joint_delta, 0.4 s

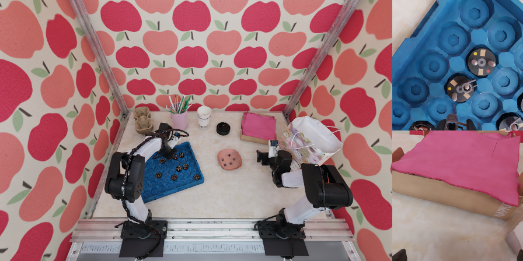R joints -4 93 19 48 -3 -5, 381 -326 59, 90 -2 -43, 0 -100 6, 93. L joints -11 99 65 -41 8 19, 352 214 59, 24 -17 -96, -53 -85 2, 17. Camera -128 80 875, 63 0 -78, 0 -100 0

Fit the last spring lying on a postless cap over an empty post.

L490507493537486472485
